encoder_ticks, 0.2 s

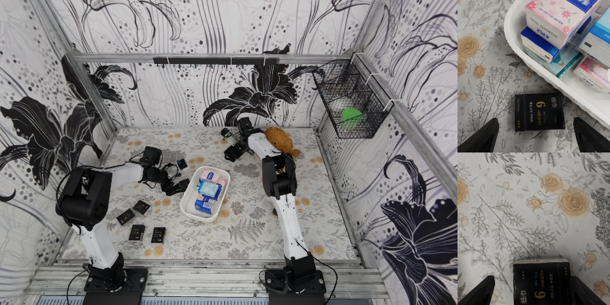R joints 16 147 126 -43 -18 -31, 555 -93 35, 32 41 -85, 78 -63 -1, 81. L joints -12 107 61 -18 33 48, 375 135 50, 25 -59 -77, -92 -39 0, 81. Camera -142 -84 888, 63 1 -77, 1 -100 0
2226,3719,3482,1556,1847,1697,81,1911,3271,2740,1843,2422,2589,81

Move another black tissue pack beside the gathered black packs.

2232,3728,3463,1601,1861,1717,81,1899,3278,2711,1895,2410,2559,81
